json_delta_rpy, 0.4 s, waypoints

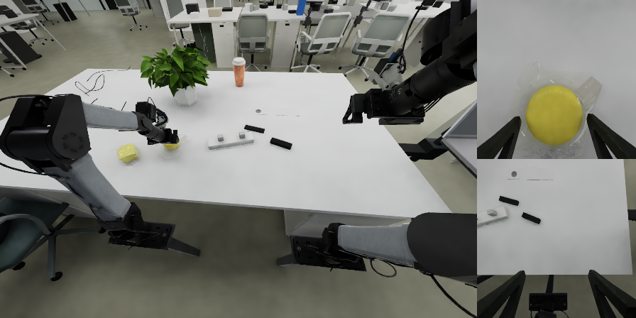R 280 -354 312, 46 -1 -89, 0 -100 1, 92. L 421 363 46, 49 5 -87, 10 -99 0, 92. Camera -69 -55 577, 60 8 -80, 9 -100 -3

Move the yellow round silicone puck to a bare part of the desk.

{"left": {"position": {"x": 10.3, "y": 2.3, "z": -20.4}, "rotation": {"roll": 0.1, "pitch": 0.4, "yaw": 0.2}}}
